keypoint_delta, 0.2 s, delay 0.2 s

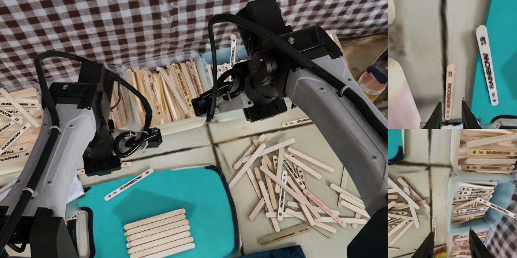R 106 610 354, -9 95 30, -31 -31 90, 41. L -170 723 270, -1 100 -2, 24 -1 -97, 22. Camera 758, 1 90 43, 100 -1 0

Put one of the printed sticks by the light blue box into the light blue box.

R507474460497502505493489519 L500500500501500496499500504
